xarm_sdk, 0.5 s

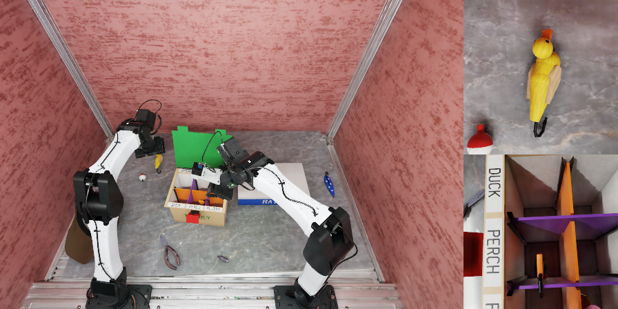R 278 11 216, 8 61 -79, 99 -13 1, 21. L 512 275 135, 39 10 -92, 25 -97 0, 67. Camera -117 -56 892, 63 0 -77, 0 -100 1
right.set_servo_cartesian([278.4, 11.1, 216.3, 179.6, -38.0, 82.9])
right.set_gripper_position(203)
left.set_servo_cartesian([511.8, 274.7, 134.9, -179.8, -23.6, 14.3])
left.set_gripper_position(630)

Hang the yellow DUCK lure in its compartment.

right.set_servo_cartesian([278.4, 11.1, 216.3, 179.6, -37.9, 82.9])
right.set_gripper_position(206)
left.set_servo_cartesian([563.4, 283.4, 83.1, -180.9, -31.7, 0.7])
left.set_gripper_position(685)
